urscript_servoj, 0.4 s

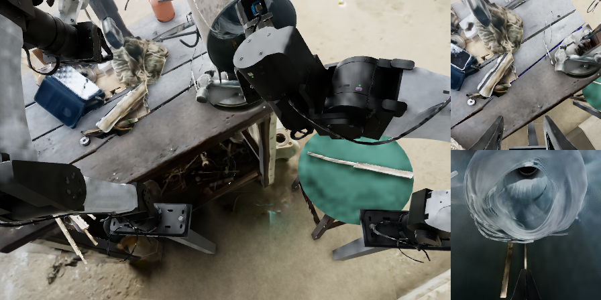R joints 72 81 78 -27 46 18, 235 27 336, 87 35 -35, 40 -91 7, 1. L joints 13 77 97 -83 7 11, 279 354 307, 46 -1 -89, -1 -100 1, 44. Camera -122 -3 708, 41 17 -90, 7 -99 -15
servoj([1.2603, 1.4159, 1.3561, -0.4756, 0.8040, 0.3208]) # right
rq_move(252) # right
servoj([0.2220, 1.3474, 1.6902, -1.4501, 0.1164, 0.1966]) # left
rq_move(136) # left

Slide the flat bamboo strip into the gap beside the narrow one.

servoj([1.2612, 1.4274, 1.3508, -0.4900, 0.8107, 0.3305]) # right
rq_move(255) # right
rq_move(133) # left
